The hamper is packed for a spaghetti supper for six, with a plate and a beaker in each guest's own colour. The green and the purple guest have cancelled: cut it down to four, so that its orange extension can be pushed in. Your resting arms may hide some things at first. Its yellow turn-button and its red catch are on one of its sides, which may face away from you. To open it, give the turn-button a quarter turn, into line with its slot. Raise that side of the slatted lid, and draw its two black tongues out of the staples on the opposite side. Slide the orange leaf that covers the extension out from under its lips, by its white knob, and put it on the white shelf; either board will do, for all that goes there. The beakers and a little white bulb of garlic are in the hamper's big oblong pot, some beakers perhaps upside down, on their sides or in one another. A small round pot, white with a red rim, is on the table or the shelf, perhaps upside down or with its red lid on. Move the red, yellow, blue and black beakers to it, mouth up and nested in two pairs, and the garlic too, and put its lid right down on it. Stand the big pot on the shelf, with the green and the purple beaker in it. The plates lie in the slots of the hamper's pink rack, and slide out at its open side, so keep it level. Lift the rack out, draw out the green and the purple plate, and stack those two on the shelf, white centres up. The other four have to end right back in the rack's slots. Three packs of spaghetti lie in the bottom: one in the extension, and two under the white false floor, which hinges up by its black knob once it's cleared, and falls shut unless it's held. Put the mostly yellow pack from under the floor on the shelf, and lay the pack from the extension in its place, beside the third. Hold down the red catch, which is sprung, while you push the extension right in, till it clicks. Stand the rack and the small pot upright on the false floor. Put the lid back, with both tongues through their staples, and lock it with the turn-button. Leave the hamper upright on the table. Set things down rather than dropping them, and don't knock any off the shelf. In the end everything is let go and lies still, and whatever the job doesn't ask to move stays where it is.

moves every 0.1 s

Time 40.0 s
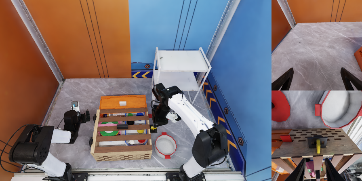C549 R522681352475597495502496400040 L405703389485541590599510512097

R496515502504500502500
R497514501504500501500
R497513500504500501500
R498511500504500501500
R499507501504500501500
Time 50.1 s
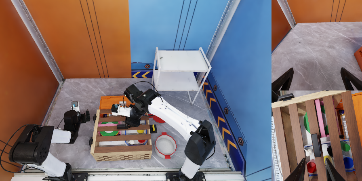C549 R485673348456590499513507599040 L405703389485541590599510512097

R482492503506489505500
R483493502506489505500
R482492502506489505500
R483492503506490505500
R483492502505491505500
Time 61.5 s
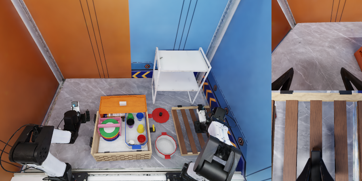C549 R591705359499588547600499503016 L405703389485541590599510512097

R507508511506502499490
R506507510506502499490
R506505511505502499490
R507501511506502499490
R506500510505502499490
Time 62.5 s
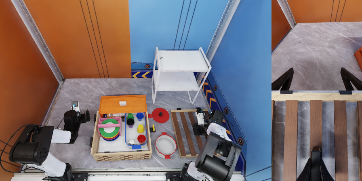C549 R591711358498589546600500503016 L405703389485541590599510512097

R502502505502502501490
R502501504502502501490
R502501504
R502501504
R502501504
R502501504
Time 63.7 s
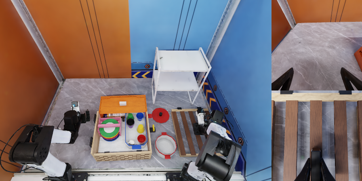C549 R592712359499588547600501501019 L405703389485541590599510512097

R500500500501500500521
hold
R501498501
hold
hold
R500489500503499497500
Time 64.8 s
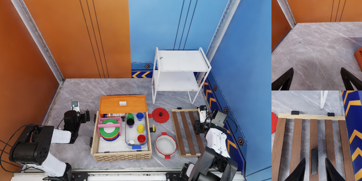C549 R591698360506578562600492501040 L405703389485541590599510512097

R463490504503487505500
R458492507502484506500
R457490510503484506500
R464490509503486505500
R464487511504486505500
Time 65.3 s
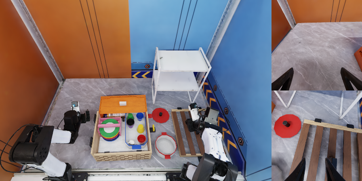C549 R577696363489576564598497520040 L405703389485541590599510512097

R462484512504485505500
R467484511504487504500
R465482514505487505500
R464481516505486505500
R467482515505487505500
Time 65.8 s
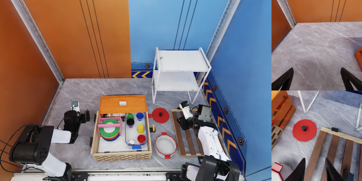C549 R563693367473573563593501537040 L405703389485541590599510512097

R466480518506487505500
R464480519507486505500
R467480519507487504500
R465478520508486505500
R463477520508486505500
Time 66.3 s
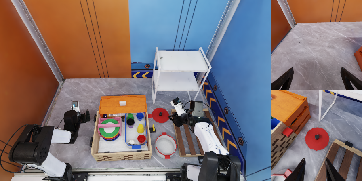C549 R552690370460569560586504551040 L405703389485541590599510512097

R467479518507487505500
R464479518507486505500
R462479518507485506500
R465481516506487505500
R462480516507486505500
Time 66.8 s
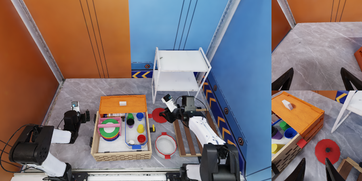C549 R537687375445564554574507567040 L405703389485541590599510512097

R460480516506484506500
R465481514506486505500
R463481514506485506500
R459482513507484506500
R464483513506485505500
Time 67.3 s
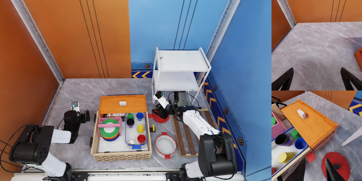C549 R523684379432559545560509579040 L405703389485541590599510512097

R461484513507483505500
R460483513507482505500
R464485511507485504500
R461486510507483505500
R459487510506482506500
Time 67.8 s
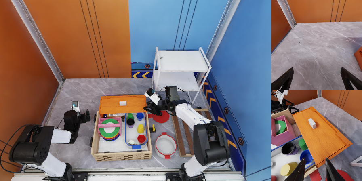C549 R510681382422554533544509589040 L405703389485541590599510512097

R465488510506485505500
R462489510506484505500
R460489509506483506500
R466489510506485505500
R465494507504485505500
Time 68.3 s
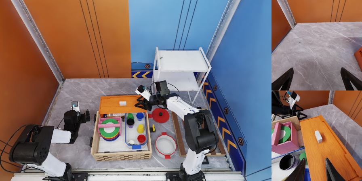C549 R497680387415548521528507596040 L405703389485541590599510512097

R465496505503484505500
R462497506502484505500
R462499504501484505500
R467500502500485504500
R471499502501486504500
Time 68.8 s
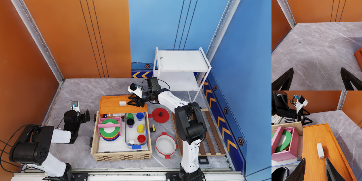C549 R485680391410543508511505599040 L405703389485541590599510512097

R474499503501488503500
R477500502500489503500
R478499503501491503500
R479499504503492503500
R484500502502494502500
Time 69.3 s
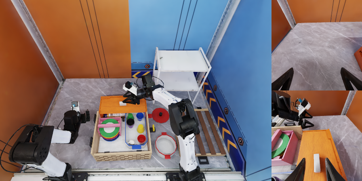C549 R478680394408540501502503600040 L405703389485541590599510512097

R486503501501495502500
R488506500500495501500
R490506500500496501500
R490506500501496501500
R491505500501496502500
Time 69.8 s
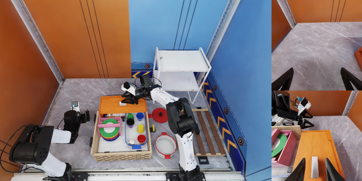C549 R475681395408540499500502600040 L405703389485541590599510512097

R492506499501497501500
R493508499500497501500
R493506498500497501500
R493506498500497501500
R494505497500497501500
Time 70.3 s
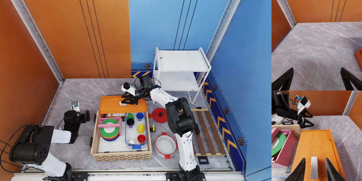C549 R475683396408540499499502600040 L405703389485541590599510512097

R494504497500497501500
R494504497500497501500
R494504497
R495503497
R496501499
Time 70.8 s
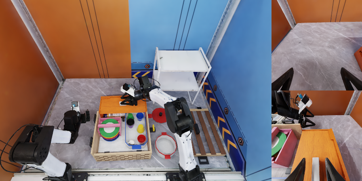C549 R474685395408539496497503600040 L405703389485541590599510512097

R498497501
R499496502
R500497501
hold
hold
hold
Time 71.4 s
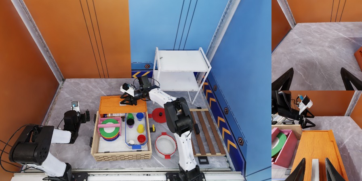C549 R473684395408539496496502600040 L405703389485541590599510512097

R502505501500499500482
R503510502500498500482
R503512503501499500490
R503513504
R503511502
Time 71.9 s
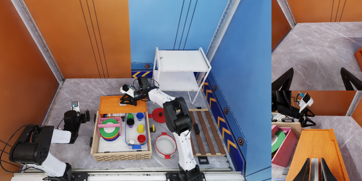C549 R473686395408539495494501600023 L405703389485541590599510512097

R503512502501500500500
R503511501
R503514500
R504516498
R504516498497501499500
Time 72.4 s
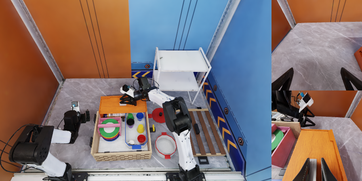C549 R472687396407537495493497600023 L405703389485541590599510512097

R505519497496501498500
R506522496494501497500
R506522496494502497500
R506522496494502497500
R506522497494502496500
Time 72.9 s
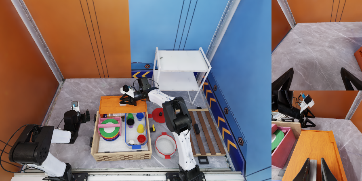C549 R472687396407535494492496600023 L405703389485541590599510512097

R506522497494502495500
R507522497493503495500
R507522497493503495500
R506522497493503495500
R506522497493503495500
R506522497493503494500
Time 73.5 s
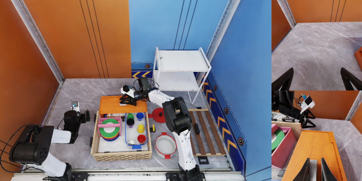C549 R472686396406534494492495600023 L405703389485541590599510512097

R506522497493503494500
R506522497493503494500
R506522497493503494500
R506522497493503494500
R500500500500500500500
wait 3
R503503498497502497514
R505505497494503495514
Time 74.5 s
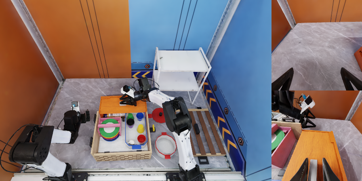C549 R473688395407535494492497600032 L405703389485541590599510512097

R506506496492504493508
R504495499496504495500
R502486501499503498500
R501482502
R500480503503501501500
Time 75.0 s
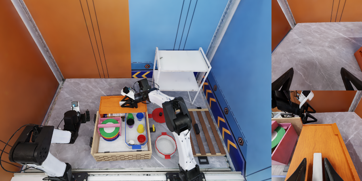C549 R474691393409540493495505600036 L405703389485541590599510512097

R499479503504501502500
R499479504504501502500
R499478504505501502500
R499478504505501502500
R499478504505501502500
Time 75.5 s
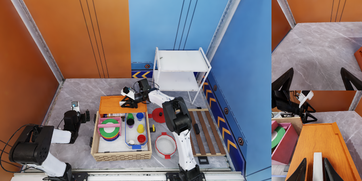C549 R474691393409541493495506600036 L405703389485541590599510512097

R499479504505501502500
R499480504505500502500
R499485503504500502500
R499492503503500502500
R499498501
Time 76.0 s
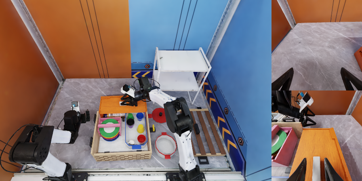C549 R474686394408539495496502600036 L405703389485541590599510512097

hold
hold
R500502500
R500503499
R501503499
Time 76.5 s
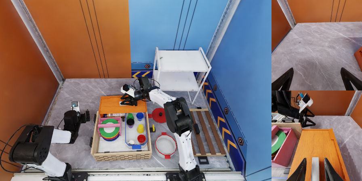C549 R474686395408539496496501600036 L405703389485541590599510512097

R501503499
R501503499
R501503499
R501503498
R500507500500500500500
R501510502501500501500
R501514502
R502517501499500500500
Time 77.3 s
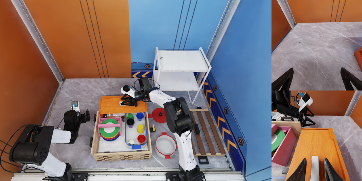C549 R474687395408538497496499600036 L405703389485541590599510512097

R502519499
R502521498496499498500
R501517496497499499486
R500513494499500500486
R500514491499500500492
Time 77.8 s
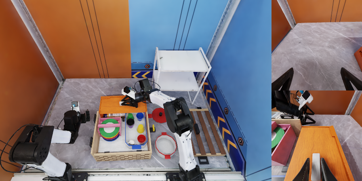C549 R475690394408539497496500600023 L405703389485541590599510512097

R500511490
R499501492500499500500
R499497492500499500500
R499497491499499499500
R499498490
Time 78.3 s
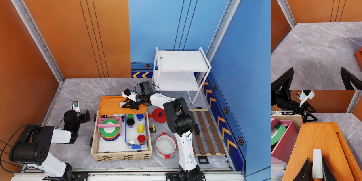C549 R476693392408539496497501600023 L405703389485541590599510512097

R499499492
R499499493
R498500494
R498500494
R498500494
R498500494
R498500495
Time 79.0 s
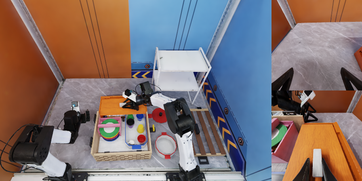C549 R476692391408539496497502600023 L405703389485541590599510512097

R498500496
R498501497
R499501498
hold
hold
